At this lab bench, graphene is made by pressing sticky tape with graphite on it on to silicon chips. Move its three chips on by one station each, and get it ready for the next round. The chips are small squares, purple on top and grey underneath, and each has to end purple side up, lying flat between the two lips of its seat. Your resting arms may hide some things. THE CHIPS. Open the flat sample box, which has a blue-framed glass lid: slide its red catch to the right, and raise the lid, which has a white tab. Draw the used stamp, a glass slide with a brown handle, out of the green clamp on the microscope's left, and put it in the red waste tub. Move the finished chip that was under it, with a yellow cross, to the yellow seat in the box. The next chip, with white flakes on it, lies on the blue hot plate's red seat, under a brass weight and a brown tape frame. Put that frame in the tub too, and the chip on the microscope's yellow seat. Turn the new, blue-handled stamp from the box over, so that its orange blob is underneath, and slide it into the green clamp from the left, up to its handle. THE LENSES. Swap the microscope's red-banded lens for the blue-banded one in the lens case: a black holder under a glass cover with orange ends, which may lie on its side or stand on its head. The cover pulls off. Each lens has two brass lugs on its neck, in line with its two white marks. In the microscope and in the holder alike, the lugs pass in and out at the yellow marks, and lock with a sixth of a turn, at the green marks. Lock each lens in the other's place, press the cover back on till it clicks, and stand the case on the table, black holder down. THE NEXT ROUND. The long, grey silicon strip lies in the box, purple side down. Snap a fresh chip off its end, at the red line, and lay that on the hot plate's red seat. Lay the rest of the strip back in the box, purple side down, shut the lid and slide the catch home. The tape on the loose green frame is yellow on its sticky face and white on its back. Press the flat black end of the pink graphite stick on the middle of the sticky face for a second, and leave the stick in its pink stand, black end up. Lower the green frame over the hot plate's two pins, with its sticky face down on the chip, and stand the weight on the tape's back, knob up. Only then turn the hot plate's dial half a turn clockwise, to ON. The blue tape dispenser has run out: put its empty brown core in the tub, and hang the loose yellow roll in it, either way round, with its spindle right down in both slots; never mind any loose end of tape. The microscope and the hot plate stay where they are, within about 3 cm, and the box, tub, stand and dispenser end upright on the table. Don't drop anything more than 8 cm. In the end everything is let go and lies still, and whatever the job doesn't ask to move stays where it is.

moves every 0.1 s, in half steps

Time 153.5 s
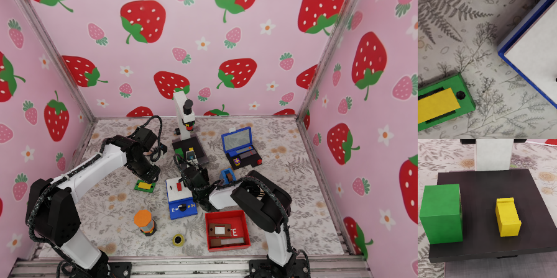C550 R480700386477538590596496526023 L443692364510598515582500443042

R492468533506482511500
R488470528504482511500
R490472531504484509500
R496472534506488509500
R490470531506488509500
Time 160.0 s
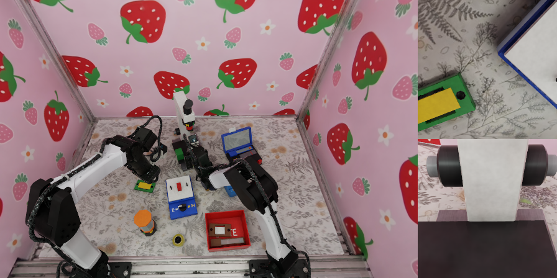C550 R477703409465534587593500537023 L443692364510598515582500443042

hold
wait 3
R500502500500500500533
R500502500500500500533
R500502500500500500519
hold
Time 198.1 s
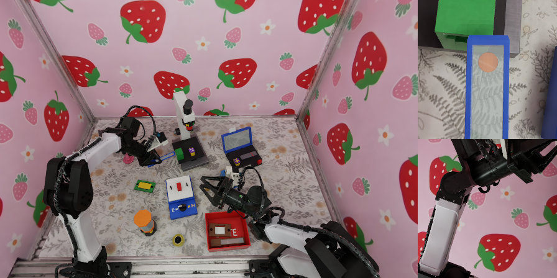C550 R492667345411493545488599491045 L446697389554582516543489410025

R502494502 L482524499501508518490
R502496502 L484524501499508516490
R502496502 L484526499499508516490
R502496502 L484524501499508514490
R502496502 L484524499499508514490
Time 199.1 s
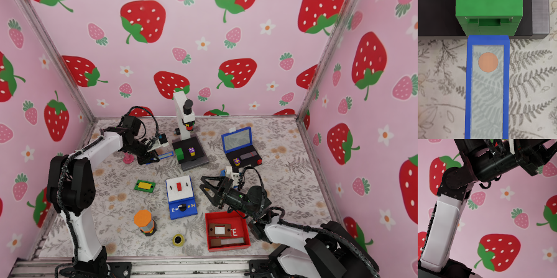C550 R492667345411493545488599492045 L442700393546586520536503407025

R502496502 L495514485491500504490
R502496502 L495514485491500504490
R502496502 L495514485489500504490
L495514485489500504490
L495514485489500504490
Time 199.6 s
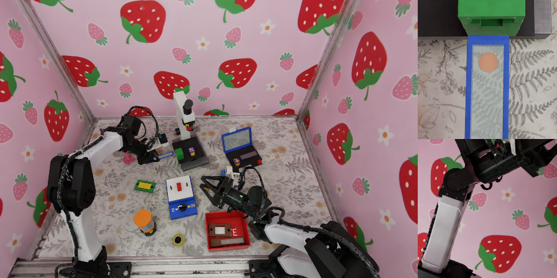C550 R492667345411492546487599492045 L442700393546587521536503407025

L495516483489500504490
L495516483489500504490
L495516483489500504490
L495516483489500502490
L493516482489500502490
L495516483489500502490
L497516481489500502490
L497516481489500502490
L497516481487500502490
L496516481487500504490
L496516481487500504490
L496516481487500502490
L496516479487500504490
L496516479487500502490
L496516479487500502490
L496514479487498504490
L498516479487500504490
L496516479487500502490
L494514480487498502490
L496516479487498502490
L499514484489498504490
L500512488491496504490
L500512490491496504490
L504512491491496502490
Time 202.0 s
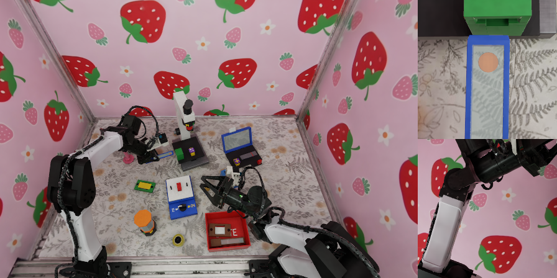C550 R492666346411492546487599492045 L442700394545587522536505407025

L508512489489496502490
L510512490489496502490
L508512489489498502490
L505514487489498502490
L501514486489496502490
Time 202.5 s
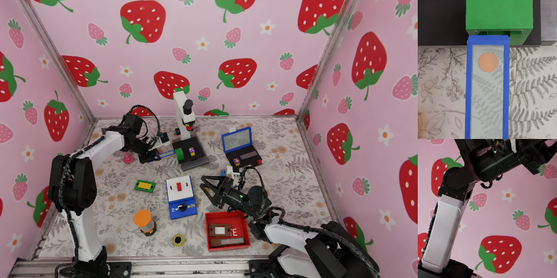C550 R492666346411492546487599492045 L443699395545586522536505407025

L499514484489496502490
L499514484487498504490
L499516484487498504490
L499516482487498504490
L500516480487498504490
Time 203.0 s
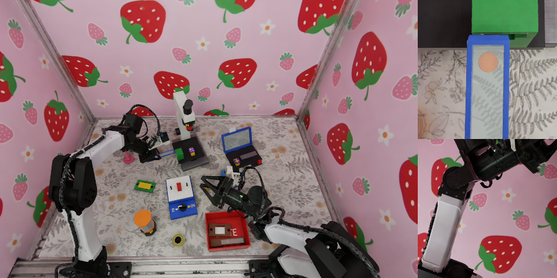C550 R492666346411492546487599492045 L444699396545586523536506407025

L500516480487498504490
L500516480487498504490
L500516480487498504490
L498516479487498504490
L500516480487498502490
L499512484489498502490
L498510487492498500490
L498508487492498500490
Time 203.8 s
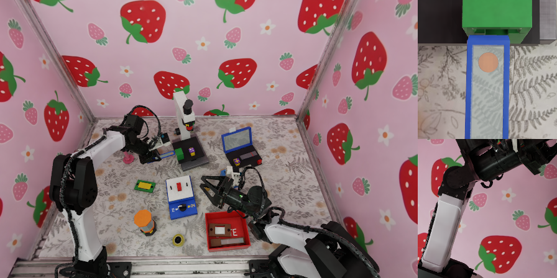C550 R492666346411492546487599492045 L444700394544587521537503407025

L498508487494498501490
L498508489494498501490
L498508489494500501490
L498508489494500501490
L498508489494500501490
L498508489494500501490
L498508489494500501490
L498508489
L500506492
L499502496
L501502496
L499502496
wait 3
L500504498
L500506498
L501506496
L501504496
L500504498
L500504498
L500504498
L500504498
L500504498
L500504498
L500504498
L500504498
L500504498
L500504498
L500504498
L500504498
L500504498
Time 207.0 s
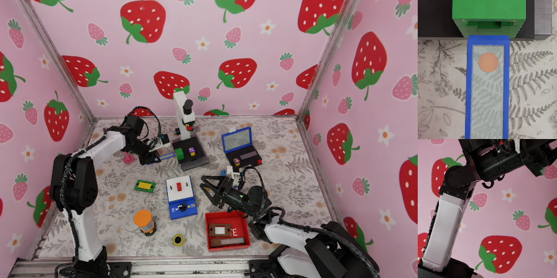C550 R492666346411492546487599492045 L443701393544588518537501407025

hold
hold
hold
hold
hold
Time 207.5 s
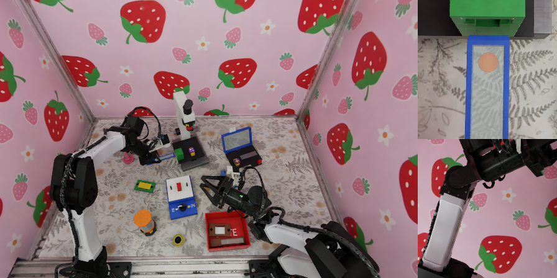C550 R492666346411492546487599492045 L443702393544588518537501407025

hold
hold
L500498500
L500498502
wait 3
L500496502
L500496502
L500496502
L500496502
L500496502
L500494502
L500496502
L500496500
L500496500
L500496500
L500496500
L500496500
L500496502
L500496502
L500496502
hold
hold
L504498501
L508498502
L512498502
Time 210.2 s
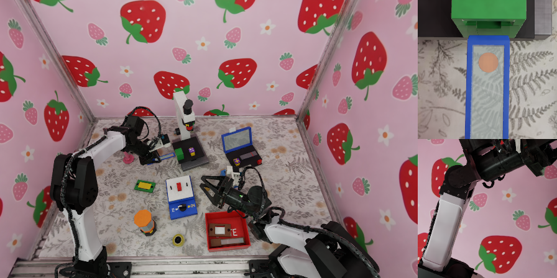C550 R492666346412492546487599492046 L444701393544588518537501407025

L516498503
L516500503
L513504505
L513504505498500498490
L517502507
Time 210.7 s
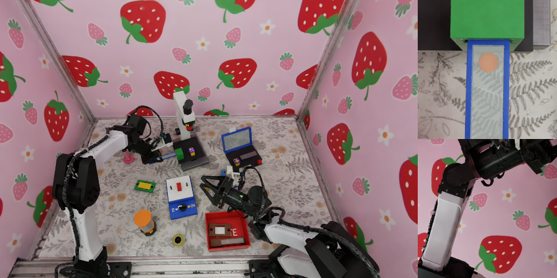C550 R492666346412492546487599492046 L446701394544588518537501407025

L519502506503502494490
L523502506503502493490
L521502506503502493490
L525502509505502493490
L527502509506502491490
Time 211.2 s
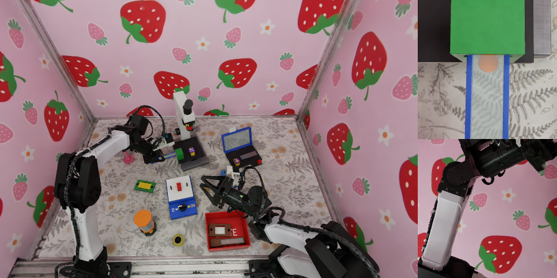C550 R492666346412492546487599492046 L448701395545587519536501407025

L525502507504502491490
L525502507503502493490
L527500509503502493490
L529500510503502493490
L535500511503502493490
L538500513503502493490
